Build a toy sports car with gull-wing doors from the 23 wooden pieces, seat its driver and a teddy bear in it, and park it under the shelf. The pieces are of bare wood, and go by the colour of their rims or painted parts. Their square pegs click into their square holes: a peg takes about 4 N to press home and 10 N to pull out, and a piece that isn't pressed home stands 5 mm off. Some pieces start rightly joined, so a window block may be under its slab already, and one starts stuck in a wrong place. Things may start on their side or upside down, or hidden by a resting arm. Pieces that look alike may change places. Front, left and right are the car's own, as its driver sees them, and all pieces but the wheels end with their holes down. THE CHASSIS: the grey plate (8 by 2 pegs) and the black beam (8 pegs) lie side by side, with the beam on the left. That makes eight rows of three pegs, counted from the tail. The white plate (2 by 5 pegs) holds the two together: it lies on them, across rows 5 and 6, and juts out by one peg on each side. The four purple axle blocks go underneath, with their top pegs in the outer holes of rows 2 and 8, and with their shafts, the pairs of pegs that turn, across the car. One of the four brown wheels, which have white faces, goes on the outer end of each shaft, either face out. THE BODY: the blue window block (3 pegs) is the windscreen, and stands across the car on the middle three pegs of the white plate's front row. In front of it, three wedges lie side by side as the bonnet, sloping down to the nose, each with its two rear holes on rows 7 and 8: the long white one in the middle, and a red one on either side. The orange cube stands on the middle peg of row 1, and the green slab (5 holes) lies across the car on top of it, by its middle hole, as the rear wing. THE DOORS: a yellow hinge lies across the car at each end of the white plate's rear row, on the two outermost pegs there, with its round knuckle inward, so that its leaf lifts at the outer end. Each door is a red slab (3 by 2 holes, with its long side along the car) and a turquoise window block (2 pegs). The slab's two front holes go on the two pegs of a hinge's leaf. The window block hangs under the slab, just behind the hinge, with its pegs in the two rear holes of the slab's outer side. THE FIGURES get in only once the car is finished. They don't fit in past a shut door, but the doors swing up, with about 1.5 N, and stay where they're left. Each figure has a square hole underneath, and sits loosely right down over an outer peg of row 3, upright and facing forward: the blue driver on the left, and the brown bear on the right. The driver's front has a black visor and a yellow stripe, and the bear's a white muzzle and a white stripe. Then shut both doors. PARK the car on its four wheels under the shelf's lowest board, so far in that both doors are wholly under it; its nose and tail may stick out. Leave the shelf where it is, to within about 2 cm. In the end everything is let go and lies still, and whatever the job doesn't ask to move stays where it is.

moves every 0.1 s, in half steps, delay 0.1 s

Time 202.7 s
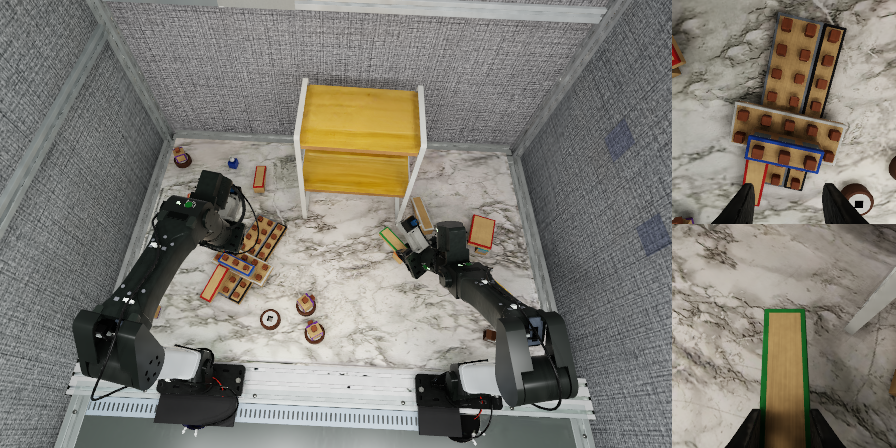C562 R550732354455570555579502562031 L443710348506596526597500477045

L500504492
L498504492
L500504492
L500504492
L498504492
L498504492
L500504492
L498504492
R498506500 L498504492
R500512500500502500490 L498504492
R500516500 L498504492
R500520500498502498490 L500504492
R500520500 L500504492
R500520500 L500504494
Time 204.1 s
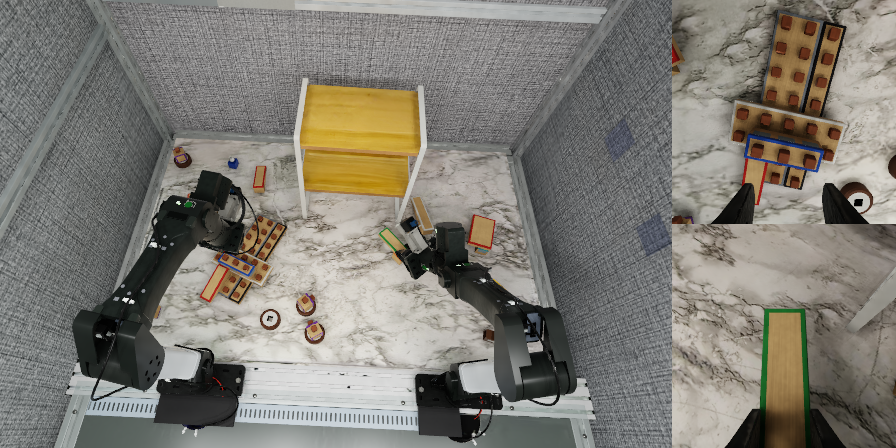C562 R550734354455571555579502562031 L443710348506597525597500477045

R502520500 L500504494
R502518498 L500504494
R502516498 L500504494
R502512500 L500504494
R504514496498504498490 L500504494
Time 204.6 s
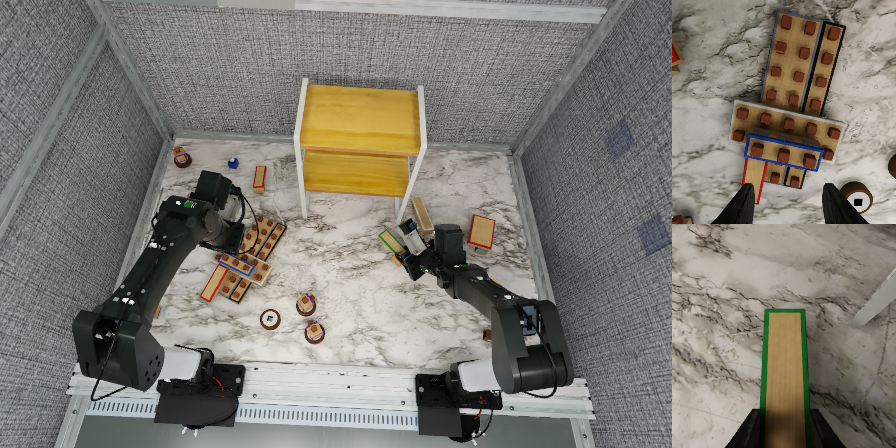C562 R550737354455571554579502562031 L443710348506597525597500477045

R506518492496504496490 L500504496
R505522488494504496490 L500504496
R507522488494504496490 L500506496
R507522486492504496490 L500504496
R507526482490504495490 L500504498
